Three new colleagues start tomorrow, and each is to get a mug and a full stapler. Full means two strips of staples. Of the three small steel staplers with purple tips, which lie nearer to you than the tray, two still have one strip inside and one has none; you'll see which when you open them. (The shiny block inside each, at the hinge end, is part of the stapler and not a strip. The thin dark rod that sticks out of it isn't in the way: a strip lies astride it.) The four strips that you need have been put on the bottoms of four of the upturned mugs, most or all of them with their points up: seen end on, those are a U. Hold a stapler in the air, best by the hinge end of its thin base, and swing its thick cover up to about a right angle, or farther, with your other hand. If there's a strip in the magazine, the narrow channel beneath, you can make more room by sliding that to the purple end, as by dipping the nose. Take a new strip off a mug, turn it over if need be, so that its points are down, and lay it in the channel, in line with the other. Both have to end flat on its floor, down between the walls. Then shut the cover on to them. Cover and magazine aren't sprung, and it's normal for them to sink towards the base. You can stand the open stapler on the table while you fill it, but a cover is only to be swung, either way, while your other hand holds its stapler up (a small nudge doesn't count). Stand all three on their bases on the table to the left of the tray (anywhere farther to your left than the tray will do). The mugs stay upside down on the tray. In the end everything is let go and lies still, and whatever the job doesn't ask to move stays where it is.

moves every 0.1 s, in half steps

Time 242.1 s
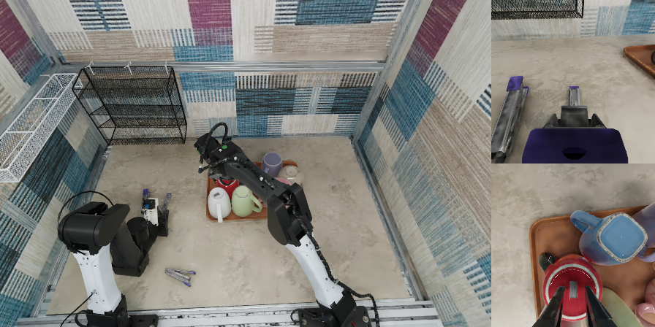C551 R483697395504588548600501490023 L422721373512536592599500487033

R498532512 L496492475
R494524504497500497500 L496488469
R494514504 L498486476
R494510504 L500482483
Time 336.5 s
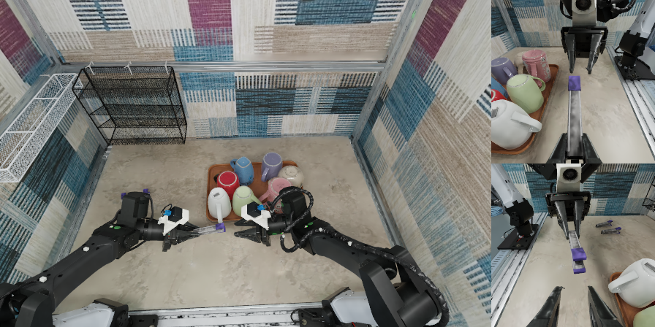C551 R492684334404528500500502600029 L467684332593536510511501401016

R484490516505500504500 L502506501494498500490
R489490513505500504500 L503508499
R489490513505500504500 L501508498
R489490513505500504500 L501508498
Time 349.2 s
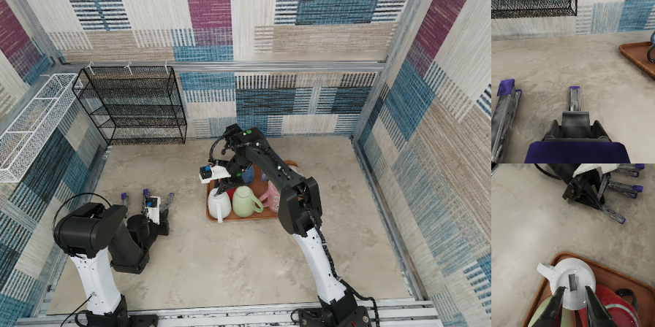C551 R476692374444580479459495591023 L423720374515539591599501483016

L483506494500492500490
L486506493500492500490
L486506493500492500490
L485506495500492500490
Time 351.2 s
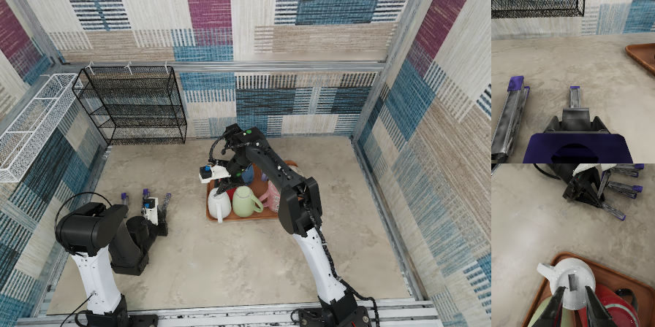C551 R476692374444580479459495591023 L421721374512538592599501487017

R481520487498494499500 L501504498497500501516
R474528483496492499500
R477534481494492498500 L500496487
R481536487496492499500 L497490478
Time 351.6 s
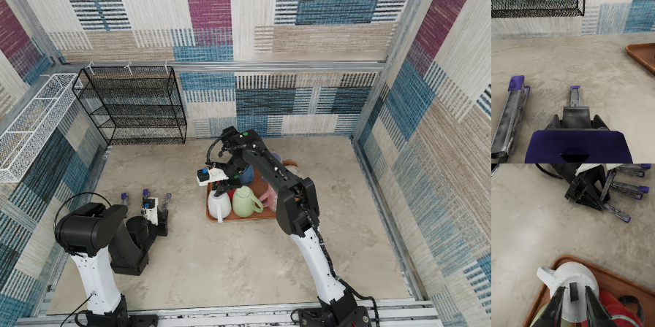C551 R474695373445580477457497590023 L421721373511538592599501488033

R489528494496494499500 L497486472
R492518497 L502486482503502499500
R493512495 L503482491507502498500
R494512494 L503478492507502498500
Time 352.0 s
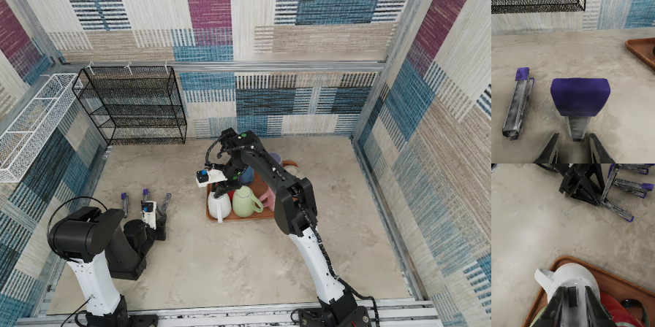C551 R473696373446580476457498590023 L420721369510541591599501488033

R494512492 L504476489509502499500
R496512492 L503472491509502499500
R494512492 L505470493511502498500
R494512492 L506468496511504498500
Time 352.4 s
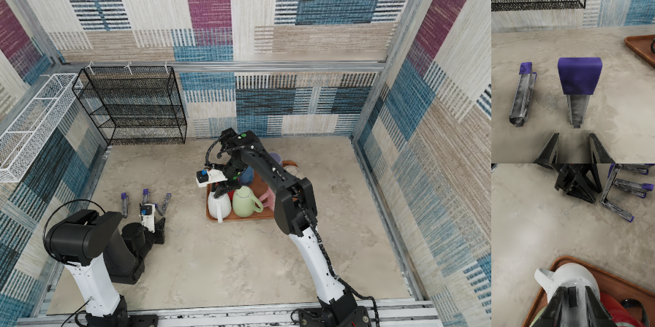C551 R473696373446580476456498590023 L420721365510542590599501488033

R496512492 L506468502511504498500
R496510494 L506468508513504498500
R498510495 L506468513513504498500
R498510495 L506466513514504496500
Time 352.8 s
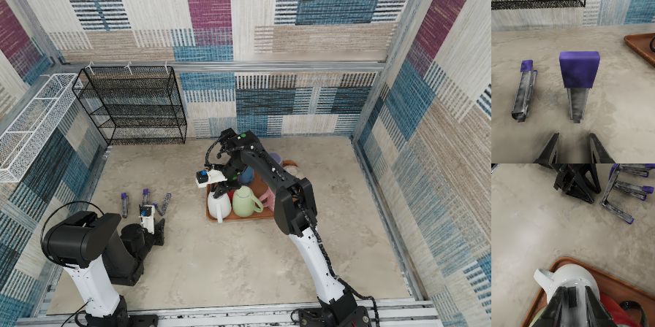C551 R473696373445580476455497589023 L420721364510543590599501488033

R499510496 L506468513514504496500
R499510496 L508468513514504496500
R499510496 L508468513513502498500
R501510496 L506468513513502498500
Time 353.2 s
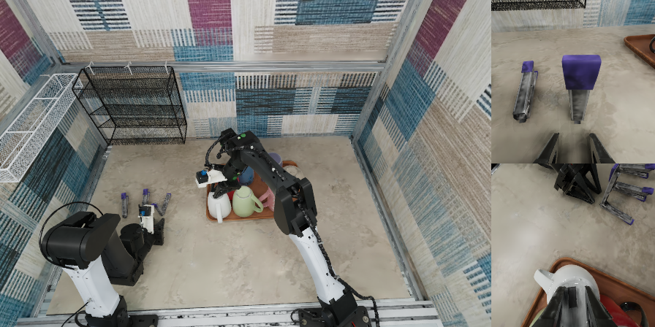C551 R472696372445580475455497589023 L420720365510542590599501488033

R501510496 L506472513513502498500
R501510496 L505482510509502499500
R501510496 L504490506
R501510498 L503498503
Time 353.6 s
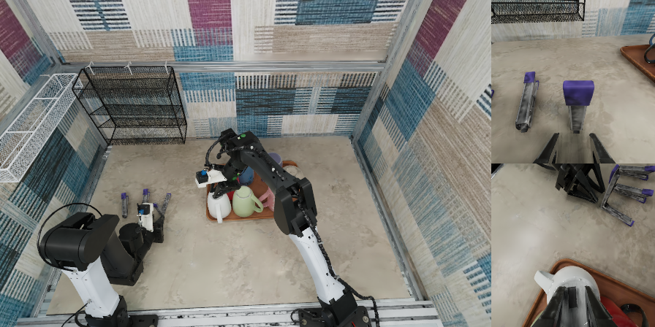C551 R472696372444579475455497589023 L420717366511538592599501488033

R503510499
R504510501
R506510502
R506510502
R505510504 L500504500
R506510502 L498504499
R505510504 L498504499
R505510504 L500504500
R505510504 L501506498
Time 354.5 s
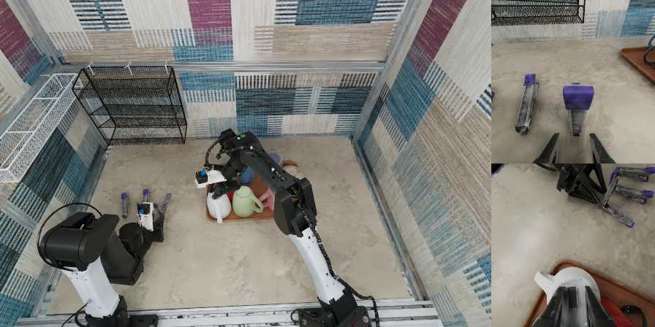C551 R472696372444579474455497589023 L420716366511537592599501488033

R509498505503502497500 L501506498
R513484506505504498500 L499506497
R514472507507506498500
R519460511509508499500
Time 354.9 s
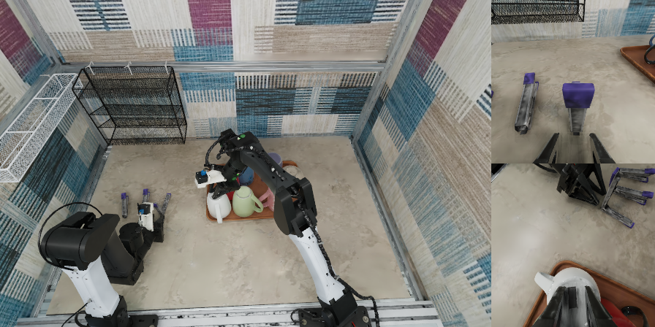C551 R472696372444579474455497589023 L420717366511537592599501488033

R519462511509506499500
R518462510509506499500
R518462510509506499500
R518462510509506499500
R518462510509506499500
R519462511509506499500
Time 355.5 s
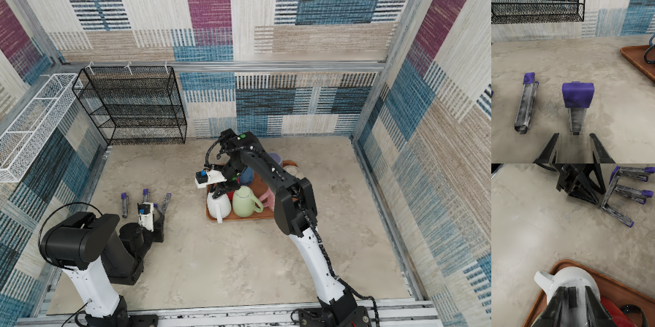C551 R472696372445579475455496589023 L420717366511537592599501488033

R516462508508506501500
R513462506506506502500
R505464504504504506500
R498466506504502508500
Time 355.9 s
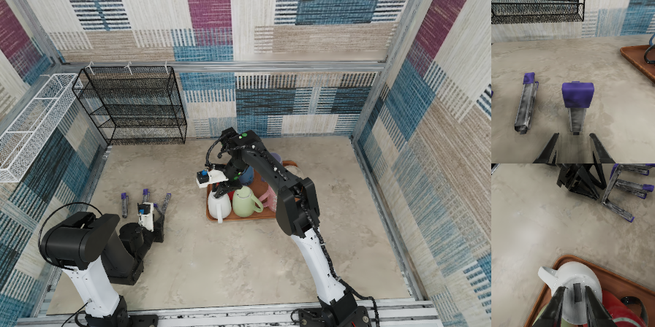C551 R474694372446581477456496590023 L420717366511537592599501488033

R495474507504500508500
R495482507504500508500
R494486504502500507500
R495492502
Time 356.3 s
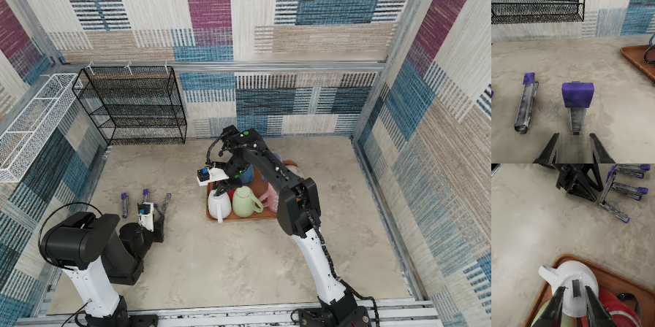C551 R474692372446581478457495590023 L420717366511537592599501488033

R494494500
R494496500
R494496500
R496496501
